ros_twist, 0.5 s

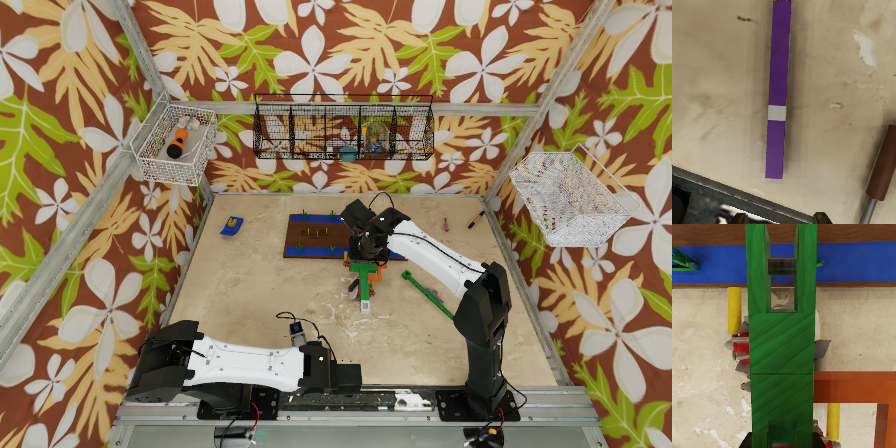R 355 -20 148, 30 7 -95, -1 -100 -8, 22. L 68 140 70, 32 17 -93, 33 -94 -5, 32. Camera -109 64 874, 63 0 -78, 0 -100 1

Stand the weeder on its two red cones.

right_twist: {linear: {x: 0.000, y: 0.001, z: 0.001}, angular: {x: 0.01, y: -0.01, z: 0.00}}
right_gripper: {position: 0.000}
left_twist: {linear: {x: -0.001, y: 0.011, z: -0.004}, angular: {x: -0.01, y: -0.18, z: -0.08}}
left_gripper: {position: 0.033}
